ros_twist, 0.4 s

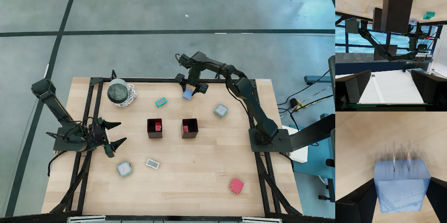R 283 -90 22, -30 15 -94, -43 -90 0, 48. L -10 243 181, 40 -92 -6, 91 40 -14, 80. Camera -302 38 1056, 41 -1 -91, 0 -100 1

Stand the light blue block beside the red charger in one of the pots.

right_twist: {linear: {x: -0.007, y: 0.022, z: 0.036}, angular: {x: 0.10, y: -0.41, z: 0.25}}
right_gripper: {position: 0.004}
left_twist: {linear: {x: 0.000, y: 0.000, z: 0.000}, angular: {x: 0.00, y: 0.00, z: 0.00}}
left_gripper: {position: 0.080}
